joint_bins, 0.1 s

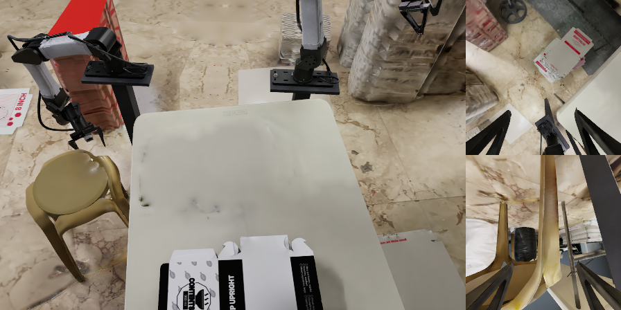R joints -101 197 102 -38 -31 35, 56 -487 373, 62 47 -63, -55 83 8, 92. L joints 70 77 100 -85 8 13, 113 562 1055, 28 40 -87, 82 -57 1, 92. Camera 957 133 1597, -59 -3 -80, -6 100 1

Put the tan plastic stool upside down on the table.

129 128 127 129 127 128 255 128 128 128 128 128 128 255
